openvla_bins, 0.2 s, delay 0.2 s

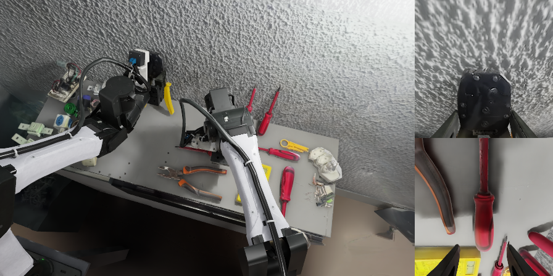R 54 39 721, 6 25 97, 18 -95 24, 53. L -150 -183 705, 28 -76 59, 96 27 -11, 56. Camera 750, 0 -36 -93

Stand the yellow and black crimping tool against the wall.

128 128 128 128 128 128 150 128 128 127 128 128 128 43
